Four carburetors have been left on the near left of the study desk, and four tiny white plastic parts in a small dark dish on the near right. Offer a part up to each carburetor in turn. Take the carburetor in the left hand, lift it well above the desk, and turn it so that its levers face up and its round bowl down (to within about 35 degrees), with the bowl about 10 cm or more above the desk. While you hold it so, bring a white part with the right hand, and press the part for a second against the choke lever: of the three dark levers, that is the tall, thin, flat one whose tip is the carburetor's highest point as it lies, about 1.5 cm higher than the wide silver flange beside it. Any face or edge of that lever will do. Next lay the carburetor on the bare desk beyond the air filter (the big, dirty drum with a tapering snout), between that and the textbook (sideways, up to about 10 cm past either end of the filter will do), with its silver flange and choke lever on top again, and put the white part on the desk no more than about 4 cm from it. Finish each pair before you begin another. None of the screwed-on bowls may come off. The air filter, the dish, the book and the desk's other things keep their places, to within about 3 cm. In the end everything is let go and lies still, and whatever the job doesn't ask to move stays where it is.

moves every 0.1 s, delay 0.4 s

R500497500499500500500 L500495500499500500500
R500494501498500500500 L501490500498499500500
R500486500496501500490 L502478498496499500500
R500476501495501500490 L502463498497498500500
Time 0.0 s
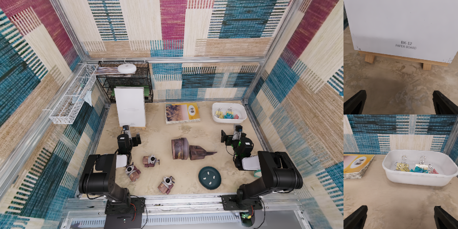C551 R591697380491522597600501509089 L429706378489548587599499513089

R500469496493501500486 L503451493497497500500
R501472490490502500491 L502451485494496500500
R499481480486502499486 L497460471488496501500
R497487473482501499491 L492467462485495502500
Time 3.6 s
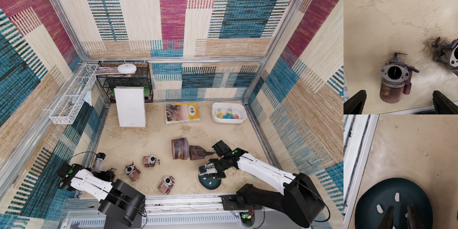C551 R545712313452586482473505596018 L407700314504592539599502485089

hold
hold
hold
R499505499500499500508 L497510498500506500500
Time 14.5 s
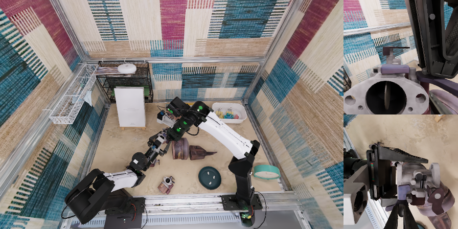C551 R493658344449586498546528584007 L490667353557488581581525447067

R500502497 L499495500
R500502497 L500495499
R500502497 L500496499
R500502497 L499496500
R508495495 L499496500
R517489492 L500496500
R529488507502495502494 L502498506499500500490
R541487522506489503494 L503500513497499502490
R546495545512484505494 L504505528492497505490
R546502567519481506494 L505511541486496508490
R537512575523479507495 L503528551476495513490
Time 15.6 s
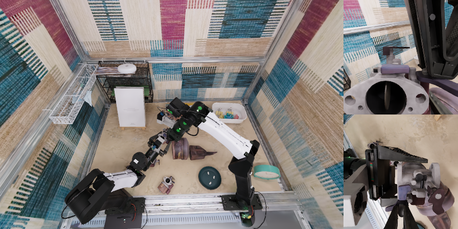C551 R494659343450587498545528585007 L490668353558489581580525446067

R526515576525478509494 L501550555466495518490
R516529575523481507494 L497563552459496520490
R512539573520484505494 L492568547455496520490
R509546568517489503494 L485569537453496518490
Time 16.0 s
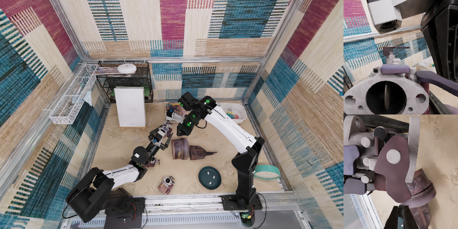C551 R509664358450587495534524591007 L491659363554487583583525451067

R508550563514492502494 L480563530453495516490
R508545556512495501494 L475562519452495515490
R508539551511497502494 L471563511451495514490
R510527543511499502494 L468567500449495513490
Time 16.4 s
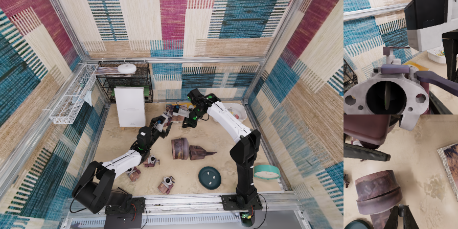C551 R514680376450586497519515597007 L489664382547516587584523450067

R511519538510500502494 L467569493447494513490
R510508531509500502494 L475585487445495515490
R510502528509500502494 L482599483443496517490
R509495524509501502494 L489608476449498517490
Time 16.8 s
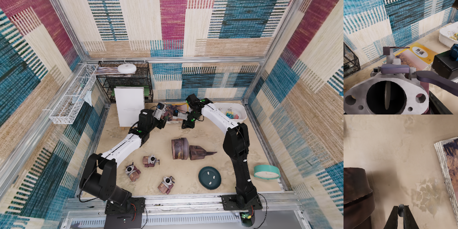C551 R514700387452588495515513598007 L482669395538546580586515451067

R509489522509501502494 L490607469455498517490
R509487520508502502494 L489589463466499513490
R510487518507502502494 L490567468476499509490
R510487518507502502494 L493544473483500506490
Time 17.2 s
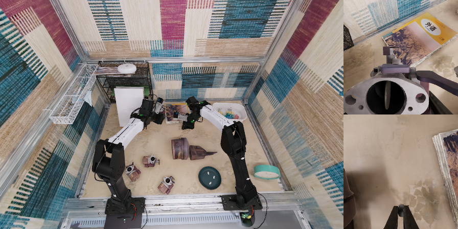C551 R515706390452588496513512598007 L479688403527576559587507451067

R510487518507502502494 L494538474486500505490
R509488516506502502494 L494535473486500504490
R505488511505501501494 L493535471485500505490
R501489506504500501494 L493532471484500505490
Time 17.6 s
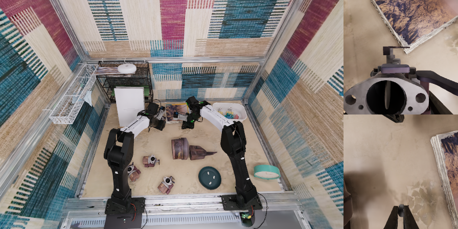C551 R515706391452587497513511599007 L477706401520587545587505452067

R498490503503500501494 L494530471485500505490
R499491502 L494529471485500504490
R499492501 L494529471485500504490
R500492501 L493527472485500504490
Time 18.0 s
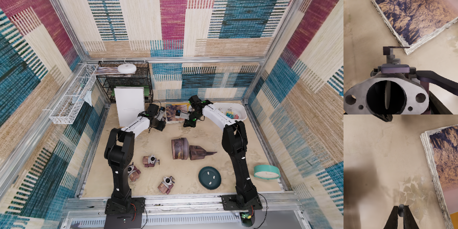C551 R518705395451587501515508599007 L477708401520587546587505452067

R500494500 L494522475486500504490
R500494500 L494515479489500503490
R500496500 L496508484492500502490
R500498500 L497504489495500502490
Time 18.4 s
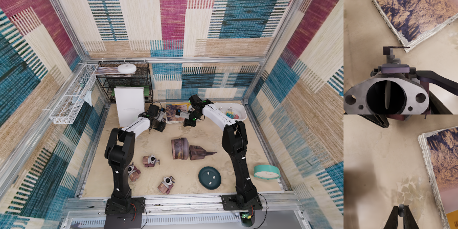C551 R517705395450587502515507599007 L477711399519588543587505452067

L498502493496500501490
L499500496
hold
L500498501
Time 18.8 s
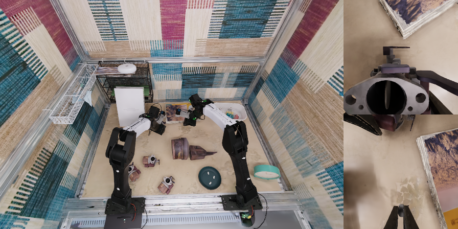C551 R517703395450586503515506599007 L475715395517592535587503451067

L501497503
L501497503
L501497503
L501497503
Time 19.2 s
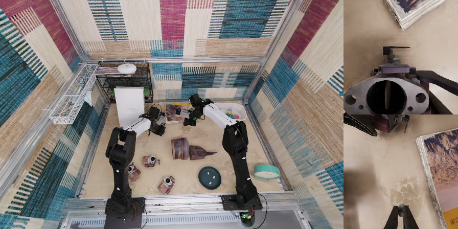C551 R517703395450587503515505599007 L475716393516593533587502451067

L501497503
L501497503
L501497503
L501497503
L501497503
L501498502
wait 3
L500504501
L500508501
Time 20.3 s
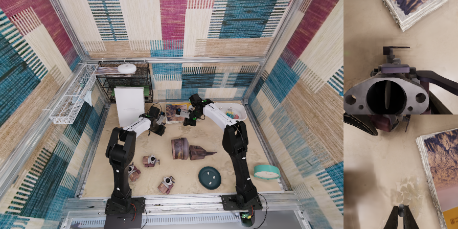C551 R518703395450587503515506599007 L475715394516593533587502451067

L500513500
L499517499
L499520497
L498521494
L498519492
L497516492
L497513493498500501514
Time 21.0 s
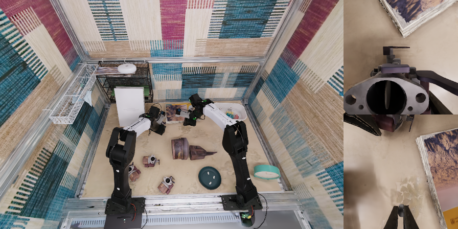C551 R518703395450587503515506599007 L476716396517592536587503451067

L498512493498500501513
L498511493497500501510
L496513489495500501500
L495509487495500502500
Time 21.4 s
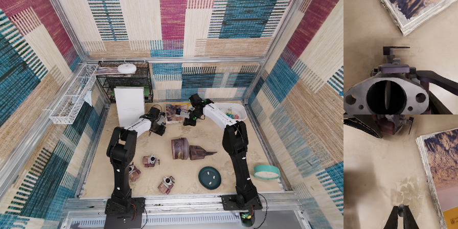C551 R518703395450587503515506599007 L476717396517592536587503451068

L495505486495500501500
L494493485496500501500
L493482484497500500500
L492466481499500500500
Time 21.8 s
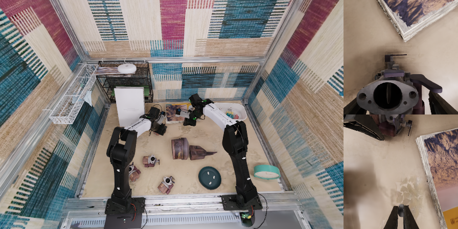C551 R518703395450587503515506599007 L476716397518591538587503451078

L491453480500500499500
R490503498500497500494 L489449475500500499500
R480506496500495500494 L486451472499499499500
R460514490500490500494 L482456466499497500500
R444528483498486499494 L479461461498496500500
R438541476496484497494 L476471452497494500500
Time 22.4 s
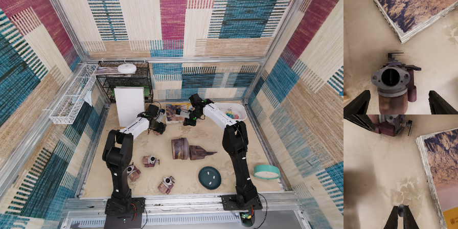C551 R517703395450587503515505599007 L476703394520588542587503451078

R439547473495484497494 L473482445495492501500
R453546476496488497494 L471495441493489502507
R465543482497491498494 L470501441493487502507
R479536490498495498494 L470509440492483502505
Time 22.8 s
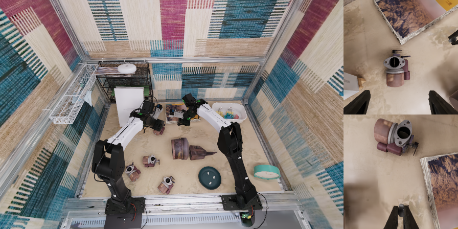C551 R501704393448586500503503600007 L473685387522584549588504453078

R485531498 L471514439490480501500
R491525502 L473520440488476501500
R493521502 L474524440486473501500
R495517502 L474527439485470501500
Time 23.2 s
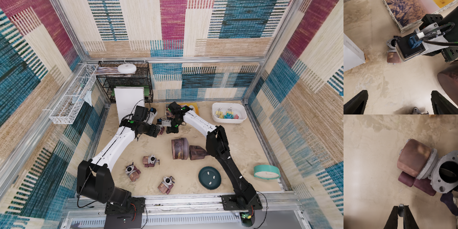C551 R487715385451587490492507599007 L466680371520584550592501462085

R496514501 L471528439484466501500
R497513500 L467527439484463503500
R498513500 L465527440485461504500
R498513500499499500514 L462527442486459506500
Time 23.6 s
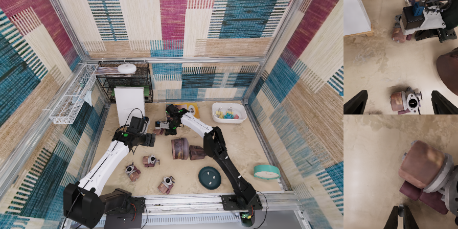C551 R485719385451587490491506599007 L460682354512587547598496483086

R498513500499499499511 L459526443488459507500
R499506500499499500509 L455525446491459509500
R501496500 L453525448494459511500
R505471500500499502500 L456529456495465512500
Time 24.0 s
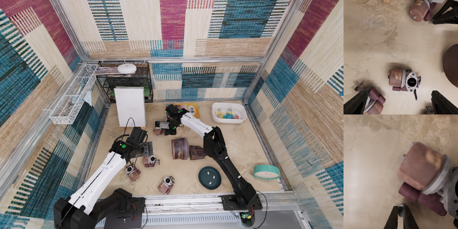C551 R485719385451587491491506599008 L455687338501592540598492516086

R509450502500500504500 L460532464497471512500
R524422495499504504500 L467532475497480511500
R538399488498508503500 L475529483498488510500
R556384474497514502500 L481521490498493508500
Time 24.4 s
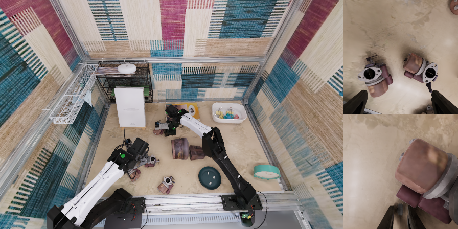C551 R484719386451586491491505599018 L447692325487593533587495549086

R567375466498520502500 L484516492498496508500
R580392450498526500500 L485510493498498508500
R584413442499529498500 L485508492498499508500
R589450431497533496500 L484507491497499508500
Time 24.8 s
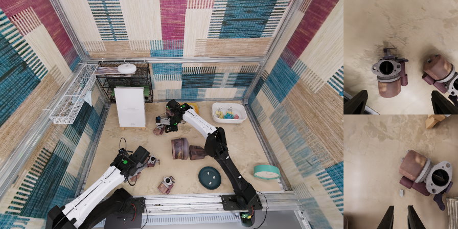C551 R488703385450586493495505600018 L443700320479593529579498561086

R588471430498535496500 L484507490497499509500
R585503426496540495500 L483507490496499509500
R579520428497544496500 L483507489496499509500
R566547434496552495500 L486505491496499508500
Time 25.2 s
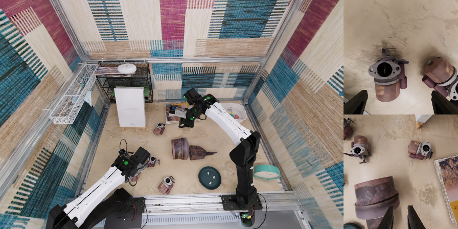C551 R515666365449586505521506598018 L443702321480593531578496563086

R553564440496558494500 L490503493497500506500
R532570457500563495500 L493501495498500503500
R520568473505567495500 L496501497
R510558490514564501500 L499501498
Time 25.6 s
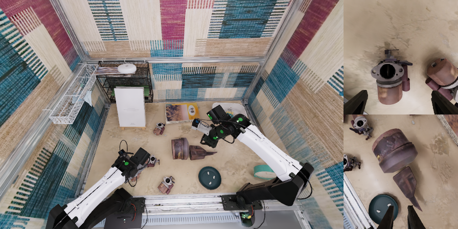C551 R541672338461591517557509582018 L441703319475592530577500563086

R508552498521560506500
R508546506521546508500
R506540512518533510500
R503527516514522509500
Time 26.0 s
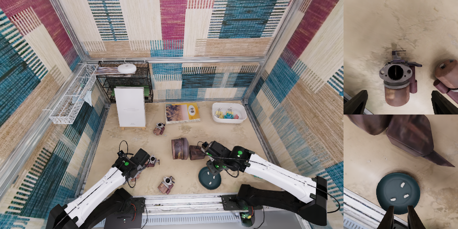C551 R549697320485595527589501545018 L439703318473592528577503563086

R501518514511513508500
R499507512509508506500
R501502509507505504500
R504499507506503501500
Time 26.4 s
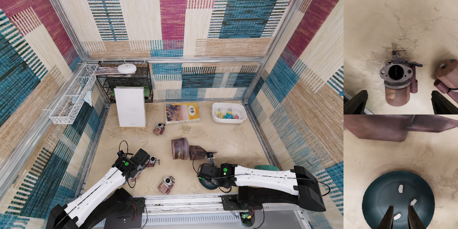C551 R552713319496590543599499513018 L439703318473592528577504563086

R506500506505502499500
R508500505504502498500
R508500504504501498500
R508500503504501498500
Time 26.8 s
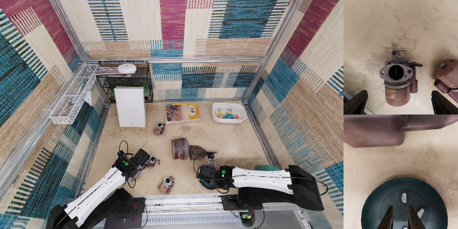C551 R550715321492588547600505507018 L439703318473592528578504563086

R506499503
R502498502
R500498501
hold
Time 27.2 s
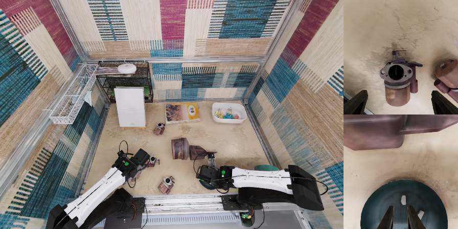C551 R552715321494587549600503506018 L439703318473592528578504563086

hold
hold
R500505498499498500508 L501509500500499500500
R499509498500497501508 L500518500500498500500
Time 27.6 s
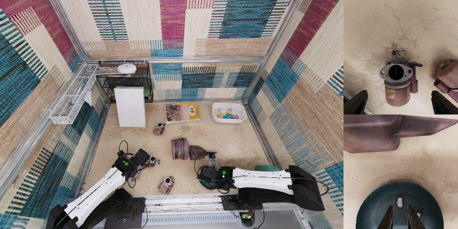C551 R552715322495586551600503506018 L439703318473592528578504563086

R499513498500496501500 L500528500
R497514498500495501500 L501532502501497500500
R494511499500496501500 L503531505502497499500
R494510500500496501500 L504528507503497498500
R494508500500497500500 L505520508504497497500
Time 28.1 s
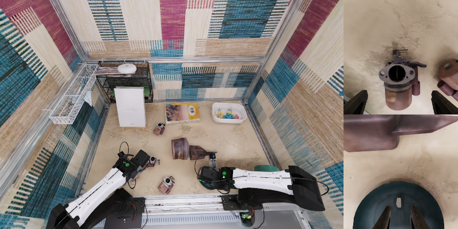C551 R553716322494586551600503506025 L439707318472592528578504563086

R497508499 L504516506504498498500
R497506499 L505508507504498498500
R498506498 L504505506503498499500
R499505499 L502502504
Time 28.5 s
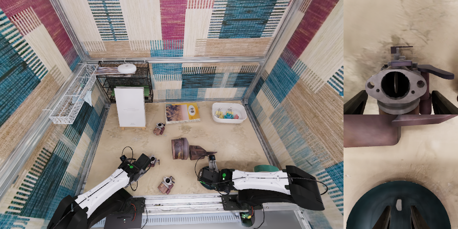C551 R553720321492585551600504508025 L438718317471592525577507564086

R499504499 L501501503
R500503500 L500500501
R500503500
R500503499
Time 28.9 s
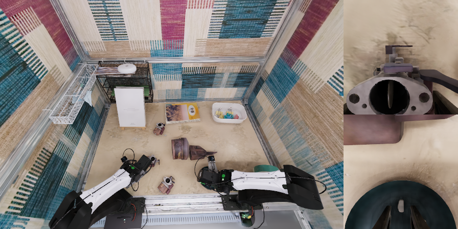C551 R552721321492585551599504509025 L439721318472592527576505565086

R500502499
R501502499499499499475 L498499500501500501464
R501502499499499499475 L498499501501500501464
R502502498498499499492 L498499501501500501482
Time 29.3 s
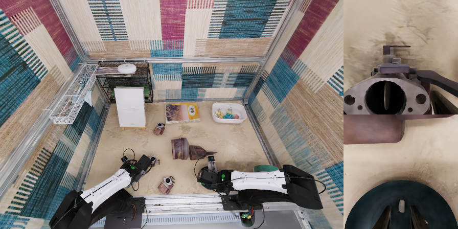C551 R552721321491585552599504509025 L440721318472592527576504565086

R502502498498499499495 L498499501500500501484
R502502498498500499495 L498499501500500501484
R501502498498500500495 L499499501500500501484
R501502498
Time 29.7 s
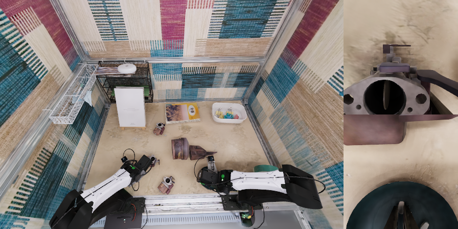C551 R551721321491585552599504510006 L440721318472592527575504565067

R501502498
R500502498
R500502498
R500501498
R500501498
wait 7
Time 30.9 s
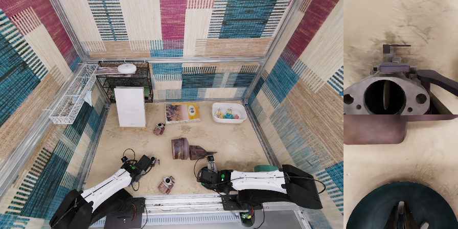C551 R551721321491585552599504511007 L440721318472592527575504565067

R498497499499499499495 L502489506503503501490
R496493500499498499495 L504479513506505502490
R492483501498495499495 L508459522511510505490
R487474503498493499495 L514442532516514506490
R483461507500491500495 L516424535520517508490
R480450511502489501495 L513415532521518510490
